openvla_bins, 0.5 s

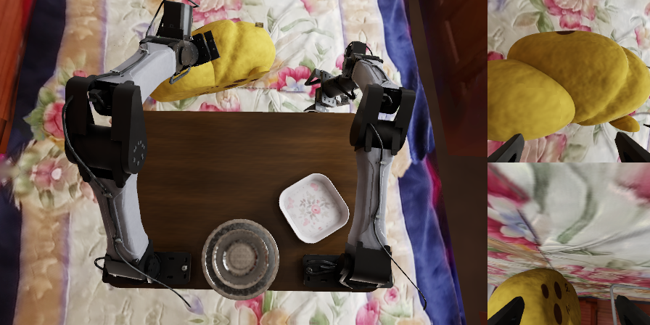R 216 -218 974, -56 10 82, -7 98 -17, 92. L -129 -299 806, 12 -34 93, 93 -29 -23, 92. Camera 1187, -1 -27 -96

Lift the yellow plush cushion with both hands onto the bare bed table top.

128 128 128 128 127 129 255 147 100 142 145 117 154 255
